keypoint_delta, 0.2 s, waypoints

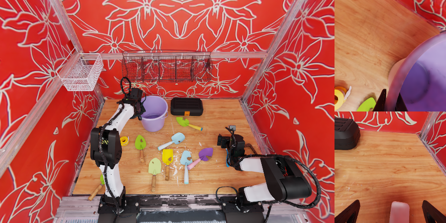R 372 813 484, 15 45 88, 99 -11 -12, 92. L -195 733 607, -13 85 51, 87 -16 47, 13. Camera 894, 0 77 64, 100 0 0

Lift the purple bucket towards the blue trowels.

L498502496490501497512497509
